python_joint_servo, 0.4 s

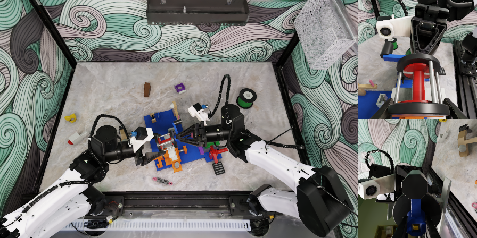R joints 32 74 36 20 -61 67, 196 -9 231, -7 99 -16, 14 -14 -98, 22. L joints -32 47 24 4 39 12, 178 61 214, 27 -93 -26, -96 -29 1, 64. Camera -90 0 890, 48 -1 -88, 0 -100 1
right.servo_j([0.554, 1.294, 0.622, 0.340, -1.066, 1.161])
right.gripper.move(0.022)
left.servo_j([-0.561, 0.828, 0.413, 0.070, 0.677, 0.205])
left.gripper.move(0.064)

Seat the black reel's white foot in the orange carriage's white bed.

right.servo_j([0.556, 1.296, 0.622, 0.346, -1.065, 1.163])
right.gripper.move(0.036)
left.servo_j([-0.557, 0.834, 0.415, 0.071, 0.683, 0.201])
left.gripper.move(0.023)
